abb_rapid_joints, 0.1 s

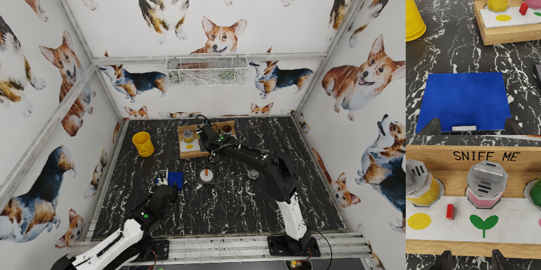R joints 46 123 104 -31 23 24, 459 27 127, 69 11 -71, 17 -99 1, 37. L joints -38 43 12 -4 -27 -20, 249 218 89, 85 -5 -52, -5 -100 2, 62. Camera -119 58 878, 64 -1 -77, -3 -100 -1
T_ROB_R: MoveAbsJ [45.9,123.2,103.7,-30.8,23.1,24.4], vmax, fine, tool0;
T_ROB_R: g_MoveTo 37.0;
T_ROB_L: MoveAbsJ [-37.8,43.5,12.1,-3.7,-27.0,-20.1], vmax, fine, tool0;
T_ROB_L: g_MoveTo 62.4;

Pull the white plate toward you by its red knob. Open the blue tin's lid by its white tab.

T_ROB_R: MoveAbsJ [46.9,137.3,120.2,-30.6,26.4,26.6], vmax, fine, tool0;
T_ROB_R: g_MoveTo 35.7;
T_ROB_L: MoveAbsJ [-37.6,48.3,7.3,8.2,-29.1,-20.1], vmax, fine, tool0;
T_ROB_L: g_MoveTo 62.2;
